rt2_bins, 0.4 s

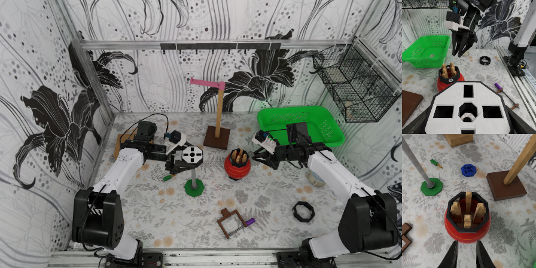R 340 -152 186, 34 69 -64, 89 -45 0, 24. L 294 102 252, 0 -97 -25, -100 0 0, 76. Camera -143 68 919, 63 0 -78, -1 -100 0

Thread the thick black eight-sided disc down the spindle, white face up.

0 128 128 128 128 128 128 191 128 128 121 129 128 127 74
